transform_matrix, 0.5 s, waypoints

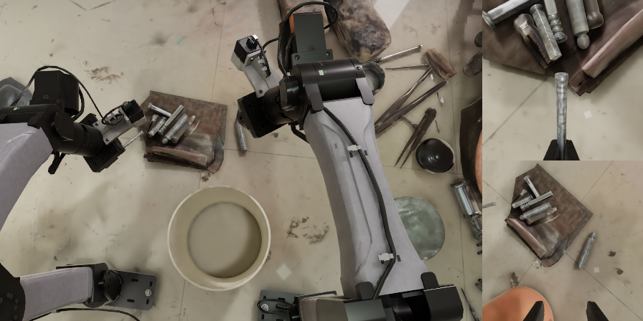R 347 -48 203, 18 45 -88, 63 -74 -25, 36. L 288 230 73, 19 -20 -96, -71 -70 0, 6. Camera 111 -59 749, 26 3 -97, 12 -99 0
right matrix: 0.759 0.625 0.180 0.347 0.503 -0.740 0.447 -0.048 0.413 -0.249 -0.876 0.203; gripper: 0.036
left matrix: 0.674 -0.715 0.188 0.288 -0.687 -0.699 -0.197 0.230 0.272 0.004 -0.962 0.073; gripper: 0.006

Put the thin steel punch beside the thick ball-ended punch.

right matrix: 0.759 0.625 0.179 0.347 0.503 -0.739 0.448 -0.048 0.413 -0.250 -0.876 0.203
left matrix: 0.876 -0.468 0.114 0.355 -0.462 -0.884 -0.074 0.111 0.136 0.012 -0.991 0.074; gripper: 0.000
